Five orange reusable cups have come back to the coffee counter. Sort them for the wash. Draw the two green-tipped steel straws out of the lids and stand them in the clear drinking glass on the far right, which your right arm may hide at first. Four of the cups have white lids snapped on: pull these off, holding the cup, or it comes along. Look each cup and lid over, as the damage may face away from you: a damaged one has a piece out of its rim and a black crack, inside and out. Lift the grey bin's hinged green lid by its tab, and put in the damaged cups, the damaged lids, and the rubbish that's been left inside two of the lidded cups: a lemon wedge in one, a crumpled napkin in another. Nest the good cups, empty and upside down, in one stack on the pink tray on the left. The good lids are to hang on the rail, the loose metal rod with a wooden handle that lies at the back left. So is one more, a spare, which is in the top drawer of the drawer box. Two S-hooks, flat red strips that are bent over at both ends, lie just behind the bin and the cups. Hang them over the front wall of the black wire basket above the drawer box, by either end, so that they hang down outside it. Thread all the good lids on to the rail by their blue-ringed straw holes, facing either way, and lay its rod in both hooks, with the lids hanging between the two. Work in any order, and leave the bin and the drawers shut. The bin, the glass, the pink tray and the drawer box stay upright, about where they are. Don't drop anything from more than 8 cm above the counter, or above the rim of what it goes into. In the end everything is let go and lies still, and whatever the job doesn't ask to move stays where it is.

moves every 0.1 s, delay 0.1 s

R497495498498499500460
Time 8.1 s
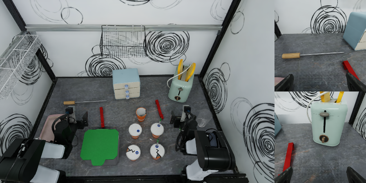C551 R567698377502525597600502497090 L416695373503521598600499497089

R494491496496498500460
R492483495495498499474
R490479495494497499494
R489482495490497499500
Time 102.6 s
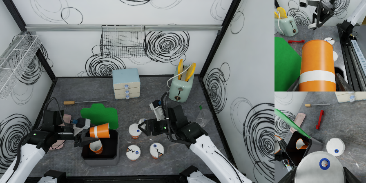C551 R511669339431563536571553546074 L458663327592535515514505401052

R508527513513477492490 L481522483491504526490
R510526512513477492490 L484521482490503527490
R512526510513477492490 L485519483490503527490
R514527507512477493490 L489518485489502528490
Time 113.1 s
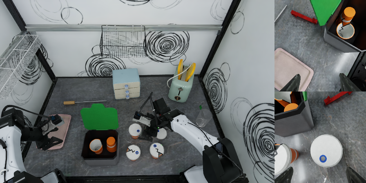C551 R506693344439579509525508597089 L408675330547582533555502417067

R493481513509502502500 L507495499503500492500
R495483513509502502500 L509495500502501493500
R496483513509502502500 L508495500502501494500
R496483513509502502500 L507496500502501494500
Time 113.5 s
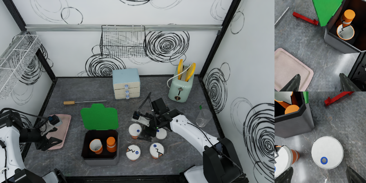C551 R506693343439579509525508597089 L408675329549580535556502417067

R496483513509502502500 L507496500502500494500
R496483513509502502500 L507496500501500494500
R495483513509502502500 L507496500501500494500
R496484512509502502500 L507496500501500495500
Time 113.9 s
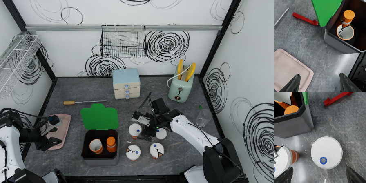C551 R505692344439579511525506597089 L408675329550580535556502417067

R496489509506501501500 L507496500501500495500
R497494506504501500500 L507496500501500495500
R498495504 L507496500501500495500
R498496504 L507496500501500495500
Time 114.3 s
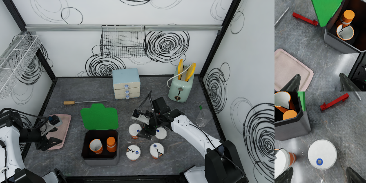C551 R505690346439578515526503596089 L408675329550579535556502417067

R498496504 L506496500501500495500
R498495504 L505497500501500496500
R497495504 L503498500
R497495504
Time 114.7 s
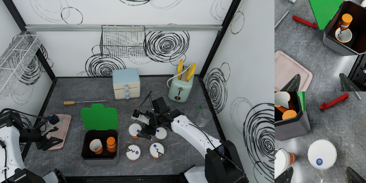C551 R505690346439578515527503596089 L409674330552577536556501417067

R498495504
R498495504
R498495504
R498495504
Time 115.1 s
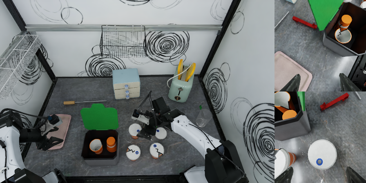C551 R505690346439578515527503596089 L410674330553577536556500417067

R498495504
R498496504
R498496503
R499498501
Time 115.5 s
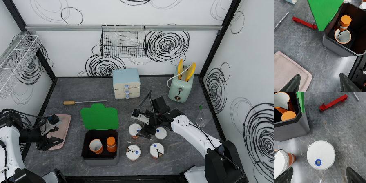C551 R505689347439577516527501596089 L410674330553577536556500417067

hold
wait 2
R493505502
R486511504
R482519506
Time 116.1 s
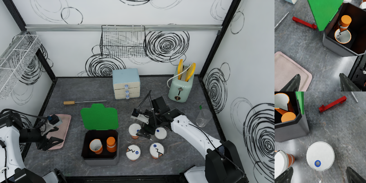C551 R504688347438577517526500596089 L410674330553577536556500417067

R483527508
R488528507
R494528504498502499500
R499528500498502499500
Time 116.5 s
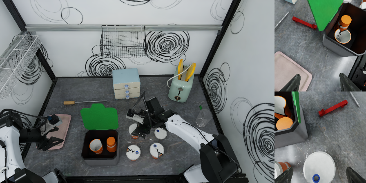C551 R498692349437576518526498597089 L410674330553577536556500417067

R501528499497501498500
R502527498497501498500
R502523498497500498500
R503523496497500498500
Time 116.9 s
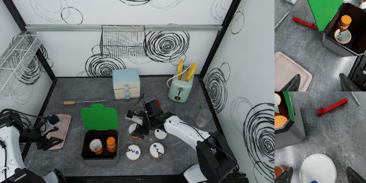C551 R497696350437575519527498596089 L410674330553577536556500417067

R502523496497500498500
R503525496496500498500
R503526495496500498500
R503522495496500498500
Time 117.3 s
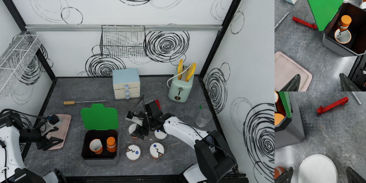C551 R497698350437575520527498596089 L410674330553577536556500417067

R504519495496500498500
R503516495496500498500
R504516495496500498500
R504517494496500497500
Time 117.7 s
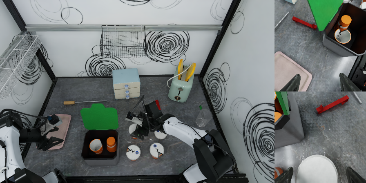C551 R497699351437575520527497596089 L410674330553577536556500417067

R504517494496500497500
R504517494496500497500
R504517494496500497500
R504517494496500497500
R504515495496500498500
R503509496497500499500
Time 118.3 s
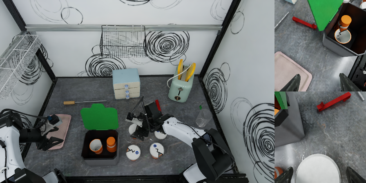C551 R497702350438576518527499596089 L410674330553577536556500417067

R501503499
hold
hold
R500501500500500500471 L507501499500503498522
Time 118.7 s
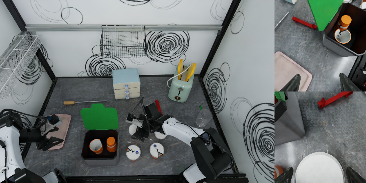C551 R497703349439577517527500596089 L410674330553577536556500417067

R500501500500500500471 L514501498500505496522
R501501500500500500484 L524502498501509493512
R501501500500500500487 L532502498502512490500
R501492500499500500487 L540501498503515487500
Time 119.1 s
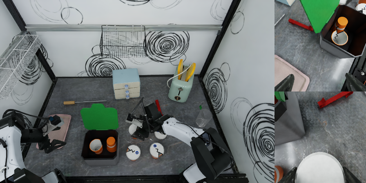C551 R497703349439577517527500596074 L414675329558575532552497415088

R501484500499500500487 L545500498503516485500
R501484500 L534498500504511488500
R501469501 L534496502505510487500
R500456502 L537495503506510486500
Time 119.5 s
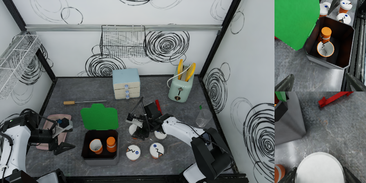C551 R498703349440578516527502596074 L426677327572566522537491408088

R499455502502500502490 L533495502505509488500
R500450500502501502490 L532492503505507487500
R503452497 L532489504506506486500
R504452497499502501490 L534489502506507485500
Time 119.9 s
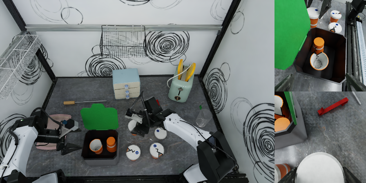C551 R497692350439577517527501596074 L436677326582556515526488404088

R505452495498505504490 L537487502507506483500
R507455490495508507490 L539484504507505482500
R509458485491512510490 L537482504508504482500
R509458485489515514490 L533479507508503482500
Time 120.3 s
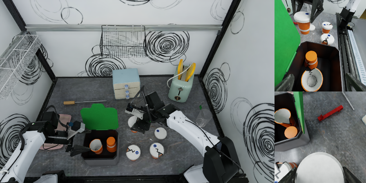C551 R498681349438576518531503595074 L448675324590543509516488402088

R508457485488517516490 L527479509507501484500
R506458485488518518490 L525479509506501485500
R506461484487519518490 L523478509506500487500
R507465483486519518490 L521477509507500487500
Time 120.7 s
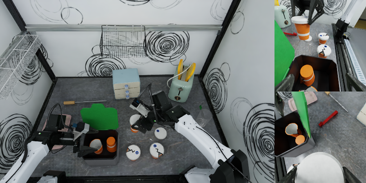C551 R500670345431569522546517587074 L456673323595530508512488401088

R507468484485519517490 L520476509508500488500
R507468485485519517490 L520475509508499488500
R506468486486520518490 L520474508509499488500
R507469486486520518490 L519473508509498488500
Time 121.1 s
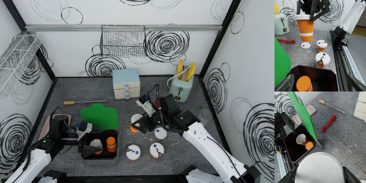C551 R502661341426562528557535574074 L462671323598520506509487401088

R507468487487520518490 L519471509510496487500
R506466489488520518490 L520469510511495487500
R506467489488520517490 L521466510512494485500
R506467490489521517490 L521463511512493484500
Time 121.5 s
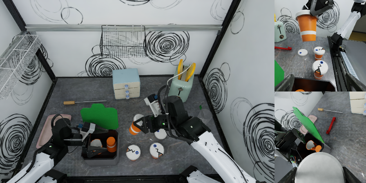C551 R504653336423555534563554556074 L468668322599510505506488401088

R507466491489521517490 L523461510512492482500
R508464492489522518490 L524459509512491480500
R510462493490522517490 L525455508512490477500
R511460493491522517490 L525451508512489475500
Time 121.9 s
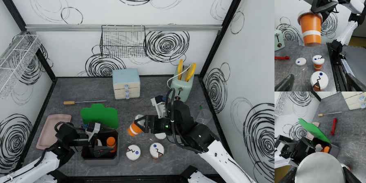C551 R505647332423549541563569536074 L477665322600500504504489401088

R511460494493520516490 L522448508513489474500
R511464496494518514490 L517449508512489474500
R511471498496515511490 L510452508511489477500
R510474499497513509490 L505454506510490479500
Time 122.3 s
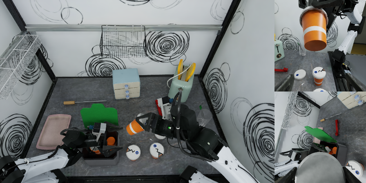C551 R506640329424544548558579519074 L486661322599487507506493400088

R509479499499509507490 L500458505509492483500
R508480500502506506490 L498464505508493486500
R507482501503505505490 L497468505507494488500
R506482500504503504490 L497471504506495490500
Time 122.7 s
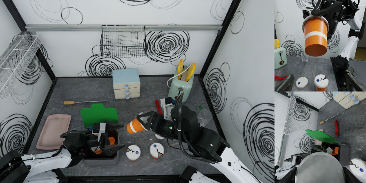C551 R507638329426544551556582510074 L487657323597479510510496401088

R506483500504503503490 L498473504505496491500
R505483499505502503490 L498474504505496491500
R505482499505502503490 L498474503505496491500
R504482499505501503490 L498474503505496491500
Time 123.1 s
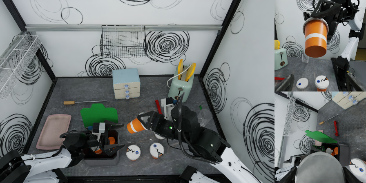C551 R508638329427544552556582509074 L487657323597479511510496401088

R505482499505501504490 L498474503505496491500
R504481499505501504490 L498474504505496491500
R504481499505501504490 L498474503505496491500
R504481500505501504490 L498477503505497492500
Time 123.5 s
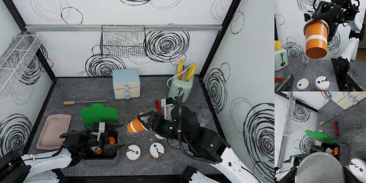C551 R508639329427544552557582509074 L487655323597477511511497401088

R504482499505501504490 L498480502504497493500
R504481499505501504490 L499481502504497493500
R504482499505501504490 L499482502504497494500
R504482500505501504490 L499482502504497494500
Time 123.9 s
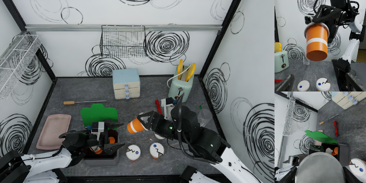C551 R508639329427544552557582509074 L487654323596476512511497401088

R504481499505501504490 L499483501504498494500
R504482499505501504490 L499483501504498494500
R504482500505501504490 L499483501504498494500
R504481500505501504490 L499483501503498494500
R504481499505501504490 L499484501503498494500
R504482499505501504490 L499486501503498495500
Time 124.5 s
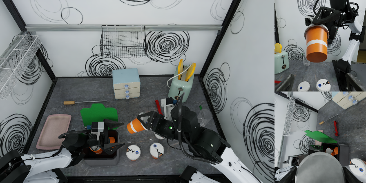C551 R508639329427544552557582509074 L486653323596475512512498401088

R504481500505501504490 L499488502502498496500
R504482499505501504490 L499489502502498496500
R504482499505501504490 L499489501502498496500
R504482499505501504490 L499490501502498496500
R504481500505501504490 L499490501502498496500
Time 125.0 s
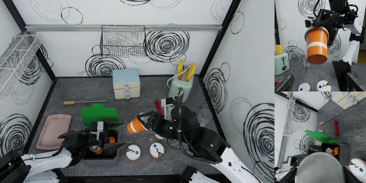C551 R508639329427544552557582509074 L486653323596474512512498401088

R504481500505501504490 L499490501502498497500
R504483500505501503490 L499491501502498497500
R503485499504501503490 L499491501502499497500
R503486500504501503490 L499491501502498497500
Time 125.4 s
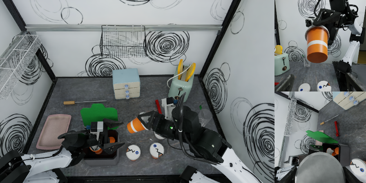C551 R508637328427543553556582510074 L486652323596473512512499401088

R503486500504501503490 L499491501502499497500
R503486500504501503490 L499491501502499497500
R503486500504501503490 L499491501502499497500
R503486501504501502490 L499491501502499497500
R503486501504501502490 L499491501502499497500
R503488501504501502490 L499492501501499497500
R503492501503501502490 L500494501
R502493501503501501490 L500497501
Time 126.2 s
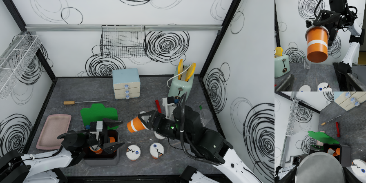C551 R508636328426542553555583511074 L486651323595471512512500401088

R502493501 L500498501
R501494501
R502494501
R502494501
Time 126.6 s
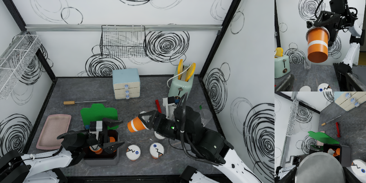C551 R508635328426541554555583511074 L486650324595471512513500401088

R501494501
R501494501
R493500500502500501490
R485505498501499502490
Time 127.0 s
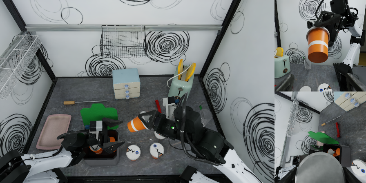C551 R508635328427542554555583511074 L486650324595471513513499401088

R476511497
R474515499
R480510503501502502490
R483507507502504503490
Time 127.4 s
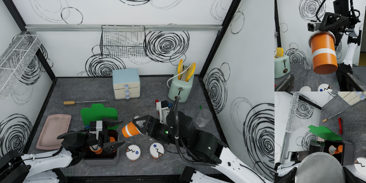C551 R502639324424542549554583513074 L486650324595470513513499401088

R486505507502504503490
R486505505502504503490
R487503504502503503490
R490503505502503503490
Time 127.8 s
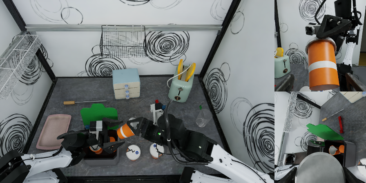C551 R497642325425542550554583512074 L486650324595470513513499401088

R491504505502503502490
R492504504502502502490
R491504503
R491504503
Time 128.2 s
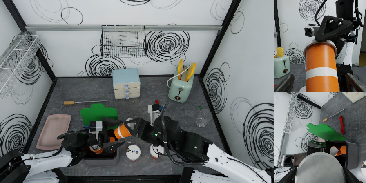C551 R494644325425541551554584512074 L486650324595470513513499401088

R493503503
R495502503
R498501504
R498500503
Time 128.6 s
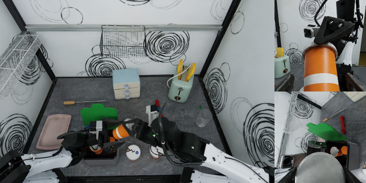C551 R493645325425541551553584512074 L486650324595470513513499401088

R498501503
R498501503
R498501503
R498501503
R498501503
R498501503
R499502502
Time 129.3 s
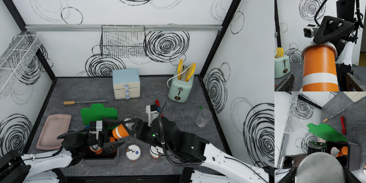C551 R493644325425540552553584512074 L486650324595470513513499401088

hold
hold
hold
hold
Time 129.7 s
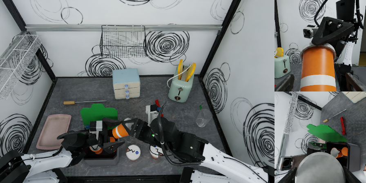C551 R492645326425540553553584512074 L486650324595470513513499401088

hold
hold
L500500500500500500460
L500500500500500500460
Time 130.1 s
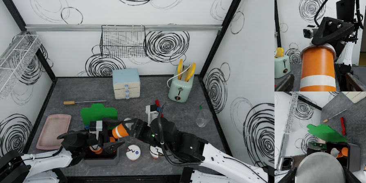C551 R492645326425540553553584512074 L486650324595470513513499401079

L500500500500500500460
L500500500500500500476
L500500500500500500477
L500500500500500500477
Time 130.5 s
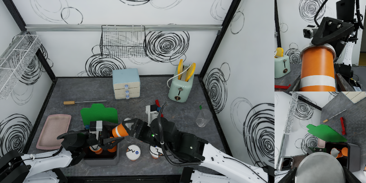C551 R492645326425540553553584512074 L486650324595470513513499401054

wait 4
R506495501
R513491502
R519487502
R524484502
R524485493 L499502501
R518490480
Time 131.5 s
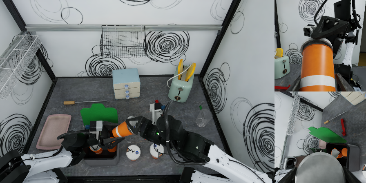C551 R497641327424537554551585512074 L487650323595470512513499401054

R513499468499499496490
R512502467498500496490
R514503474498504496490
R515503483498507496490
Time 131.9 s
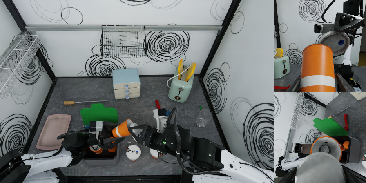C551 R499639315421536549549586516074 L487650323595470512513499401054

R515503489498508496490
R514502493499508496490
R513502497499507497490
R512501498499506497490
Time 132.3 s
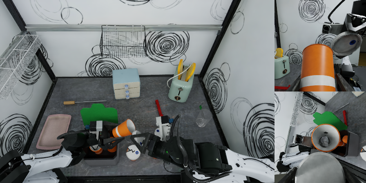C551 R501639309421537549550585515074 L487650323595470512513500401054

R511500500499506497490
R509500498500505497490
R509500497500504497490
R508501497500504497490
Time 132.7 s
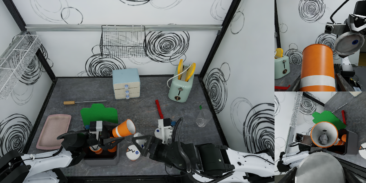C551 R502639307422537550550586514074 L486650323595470512513500401054

R508501499500504497490
R508501502500504497490
R507501504500504496490
R506500504501504496490
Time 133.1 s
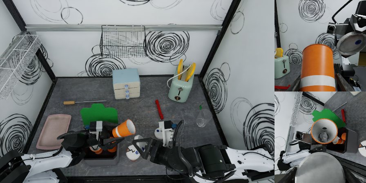C551 R503640305422538551550586513074 L486650323595470512513499401054

R505500504501503497490
R505501503501502496490
R504502503500502496490
R504502503500502496490
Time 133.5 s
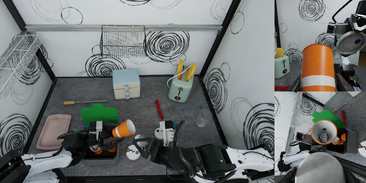C551 R503639305423537551550586512074 L486650323595470512513499401054

R504502503500502496490
R504502503501502496490
R504502503501502496490
R504502503501502497490
R504501503500502497490
R503501502
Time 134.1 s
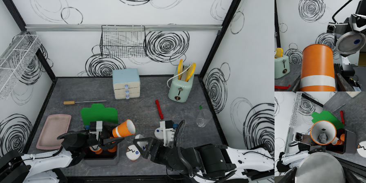C551 R504639305424538552551585512074 L486650323595470512513499401054

R503501502
R503501502
R503502502
R503501502
